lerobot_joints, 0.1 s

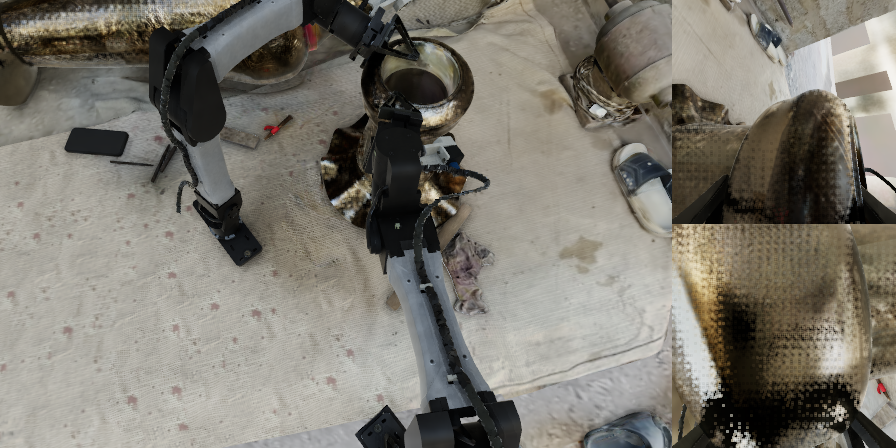R joints 59 104 87 3 12 100, 321 161 312, 66 71 -24, -26 -8 -96, 79. L joints 11 98 93 -46 61 -21, 424 240 308, 46 -81 -38, -14 -48 86, 78. Camera 2 -93 841, 23 28 -93, 78 -62 0
{"right_j1.pos": 59.2, "right_j2.pos": 104.2, "right_j3.pos": 87.4, "right_j4.pos": 2.9, "right_j5.pos": 11.6, "right_j6.pos": 100.3, "right_grip.pos": 84, "left_j1.pos": 10.6, "left_j2.pos": 98.4, "left_j3.pos": 93.5, "left_j4.pos": -46.4, "left_j5.pos": 61.3, "left_j6.pos": -21.1, "left_grip.pos": 84}

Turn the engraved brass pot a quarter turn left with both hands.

{"right_j1.pos": 59.1, "right_j2.pos": 104.1, "right_j3.pos": 90.7, "right_j4.pos": -1.2, "right_j5.pos": 11.5, "right_j6.pos": 100.3, "right_grip.pos": 41, "left_j1.pos": 10.7, "left_j2.pos": 99.0, "left_j3.pos": 97.6, "left_j4.pos": -49.9, "left_j5.pos": 62.8, "left_j6.pos": -20.5, "left_grip.pos": 40}
